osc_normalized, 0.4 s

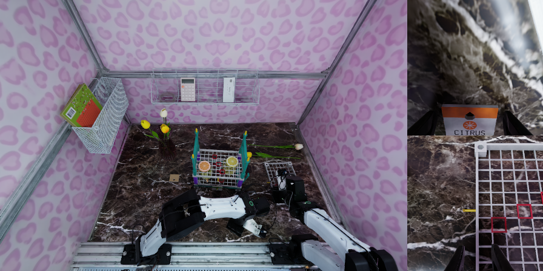R 260 -286 49, 64 3 -77, 5 -100 0, 28. L 119 -83 14, 1 -1 -100, -85 52 -2, 67. Camera -81 59 886, 63 1 -77, 0 -100 -1

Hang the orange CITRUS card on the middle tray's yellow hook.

[0.000, 0.000, 0.000, 0.000, 0.000, 0.000, 0.39, -0.001, 0.000, 0.000, -0.004, -0.001, -0.007, 0.05]
